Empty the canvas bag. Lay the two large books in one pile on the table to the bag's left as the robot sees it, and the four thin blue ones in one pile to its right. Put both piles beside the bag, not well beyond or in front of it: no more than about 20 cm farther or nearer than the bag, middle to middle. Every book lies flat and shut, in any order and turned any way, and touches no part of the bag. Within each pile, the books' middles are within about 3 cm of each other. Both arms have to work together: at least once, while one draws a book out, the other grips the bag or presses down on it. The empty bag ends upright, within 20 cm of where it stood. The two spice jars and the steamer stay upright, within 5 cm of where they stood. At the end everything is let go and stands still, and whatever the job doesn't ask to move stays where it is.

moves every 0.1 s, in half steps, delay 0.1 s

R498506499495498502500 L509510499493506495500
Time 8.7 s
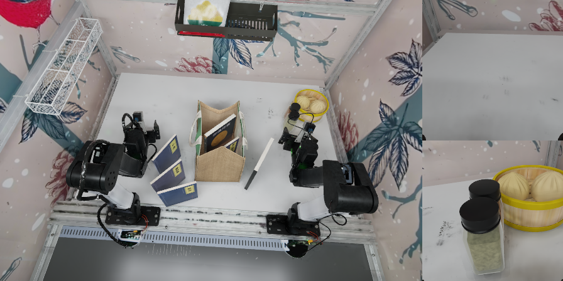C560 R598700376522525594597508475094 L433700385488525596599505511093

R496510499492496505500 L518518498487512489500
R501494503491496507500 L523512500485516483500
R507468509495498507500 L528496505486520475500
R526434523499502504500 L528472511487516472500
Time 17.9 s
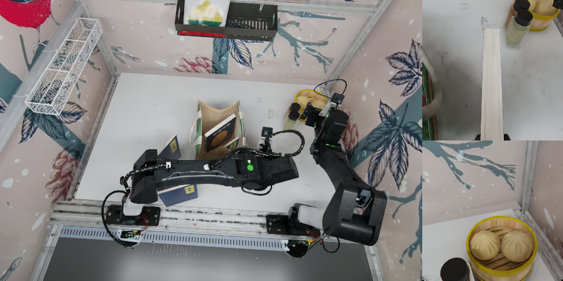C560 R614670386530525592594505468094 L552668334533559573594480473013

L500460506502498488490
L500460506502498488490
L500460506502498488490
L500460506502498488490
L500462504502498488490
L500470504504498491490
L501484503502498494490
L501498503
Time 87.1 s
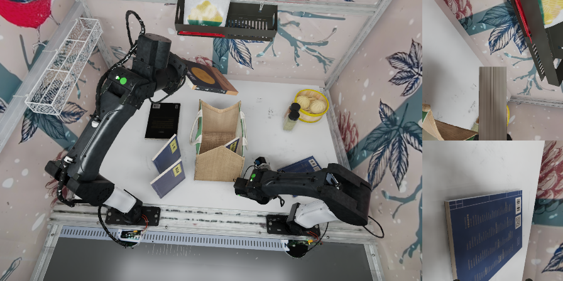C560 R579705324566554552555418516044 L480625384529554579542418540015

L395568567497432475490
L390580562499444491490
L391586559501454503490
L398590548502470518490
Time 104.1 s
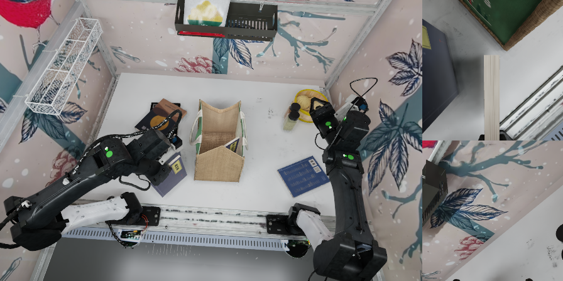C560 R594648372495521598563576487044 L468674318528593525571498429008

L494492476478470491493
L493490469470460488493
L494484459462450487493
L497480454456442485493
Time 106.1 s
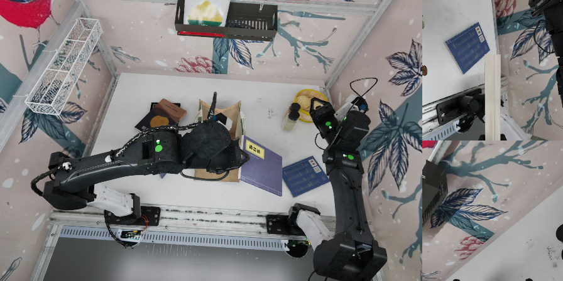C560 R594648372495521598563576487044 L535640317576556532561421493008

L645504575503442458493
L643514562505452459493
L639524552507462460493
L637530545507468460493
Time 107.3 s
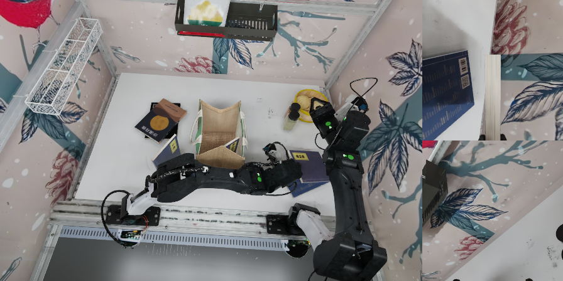C560 R594648372495521598563576487044 L589691329575543550544411510008

L515528510506498485493
L507526509504496489493
L503524510505496493493
L499526508503496497493
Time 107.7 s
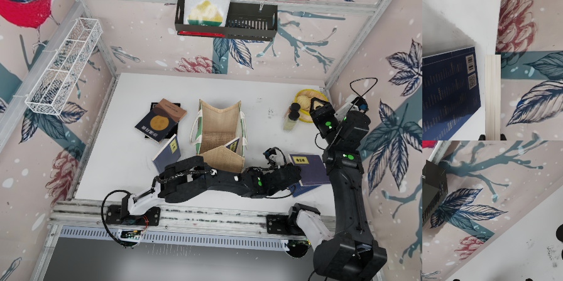C560 R594648372495521598563576487044 L590696329576541550542410510008

L499516508
L499508508504496495493
L501504509504496495493
L501504509504496495493
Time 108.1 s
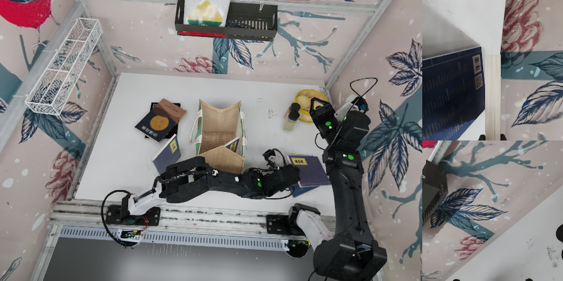C560 R594648372495521598563576487044 L590698329576542550543410510008

L501502509504496495493
L501502509504498495493
L501502509504496495493
L501502509504496495493
L501502509504496495493
L501502509504496495493
L501502509504496495493
L501504509504498495493
L499502508
L499500508
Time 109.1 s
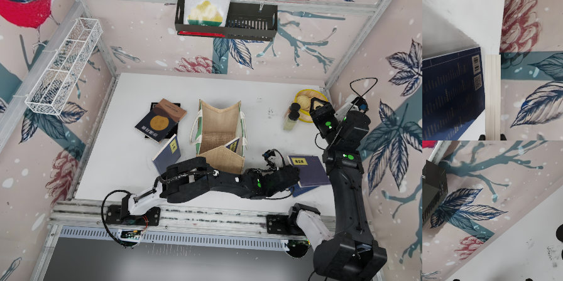C560 R594648372495521598563576487044 L590699329576541550542410510008

L499496508
L499494508
L497496507
L497498507
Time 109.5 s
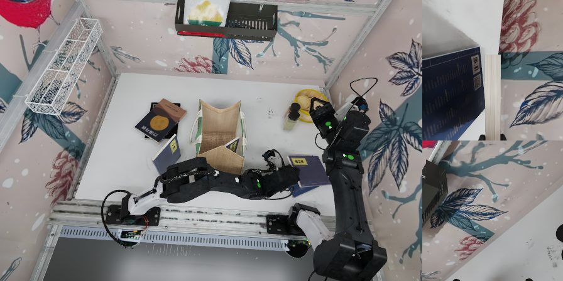C560 R594648372495521598563576487044 L590699329577540550541409510008

L497498507
L499496508
L499496508
L497502507503498503493
L495508509502498505493
R500502500 L490526509502498511514
R502504501 L486542509502498518500
R502504501 L477566508500498528520
R502506501 L470588506498498538509
R500506500498502499500 L466598504498498544519
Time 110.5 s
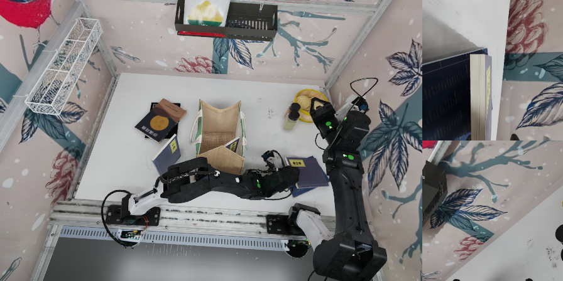C560 R595648372496521598563576487044 L589704329574545550547412510029

R500508500 L467598502496500548515
R499508502 L491572507497498535508
R499508502 L513546511499498525500
R499508502 L506514511501498509500
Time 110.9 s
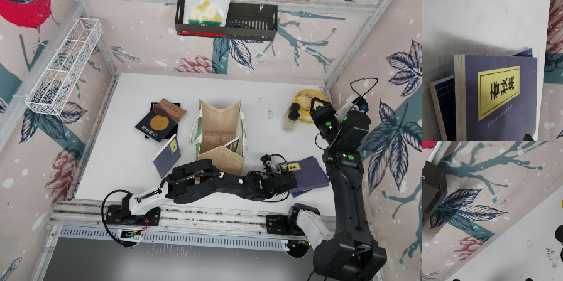C560 R595648372496521598563576487044 L588715329566557549559420512043

R502508501 L488494508503498499500
R499508502 L456500502502498505500
R499508502 L434508498501498513500
R496510500497498501500 L412498496504500529500
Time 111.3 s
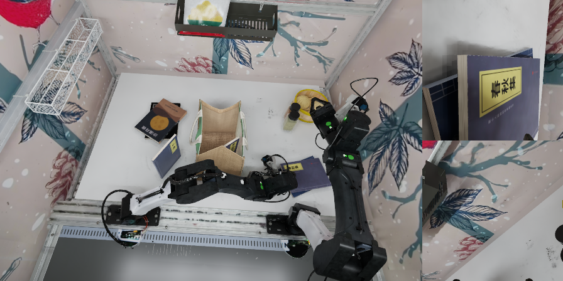C560 R595648372496521598563576487044 L586716329567555550557419512043

R492512499497496503500 L400486493506502541500
R480522497492490510500 L409446497516512553500
R471532493488486515500 L422406498526520560500
R451546483482476525500 L432386497532528562500
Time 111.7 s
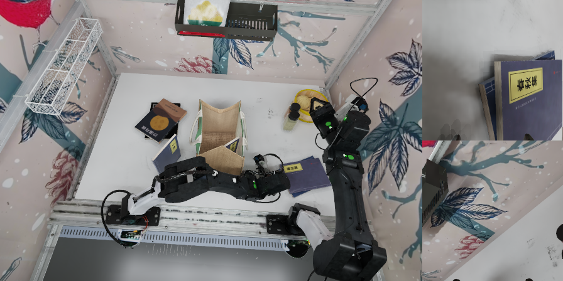C560 R593648372493522597563577488044 L575712328558565550572431506043

R435558473476468534500 L437382497534534562500
R416574461470458544500 L432388493531540564500
R405582452463452552500 L426394486526544566500
R402586449459450557500 L418394485522550564500
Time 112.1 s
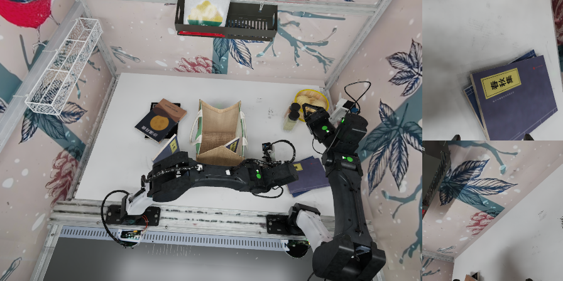C560 R584655368473528592552585490044 L571693329551569551584449484043

R403584445456452558500 L411390485520554564500
R407582442452454558505 L397390488515560561495
R409580441449456560505 L390390492513564561495
R411578442445458558505 L376402504508564557495
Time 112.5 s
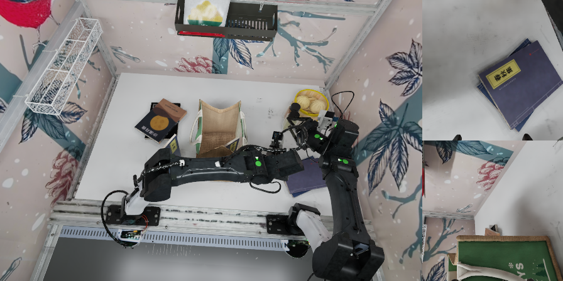C560 R572666360447534577532593482048 L563675328548575546586471458039

R414578439442460557500 L369412507502566555500
R420570441443462553500 L362432507498566551500
R428566442444466549500 L359442505493566547500
R439558448449470543500 L356462506486562542500
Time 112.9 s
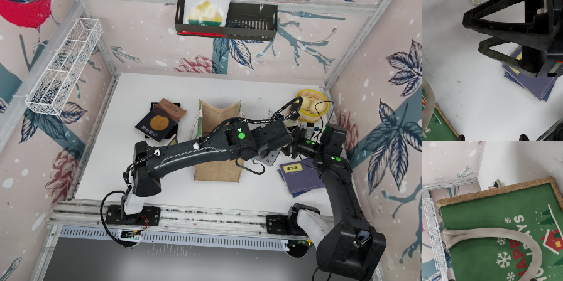C560 R561676354426535558515592463050 L547661335544582536576488436037

R446552451453474538500 L359472505481556538500
R456542459461480530500 L369486507477546532500
R462536464465484523500 L381494503477538527500
R472528472475488516500 L401498500477528521500
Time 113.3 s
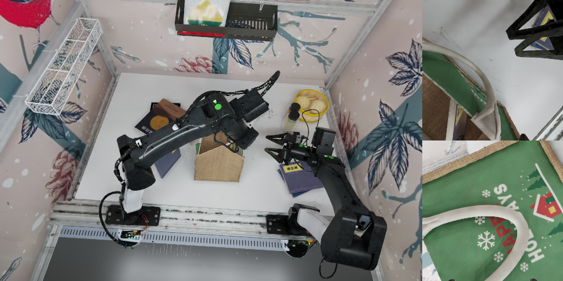C560 R555682349417533544507586449050 L530658343536590524564494424037

R480526479479492511500 L416496495479522515500
R487522484483494506500 L439488496488512508500
R491520486485496505500 L458486499494506504500
R491516486487496506500 L470484488495504502500
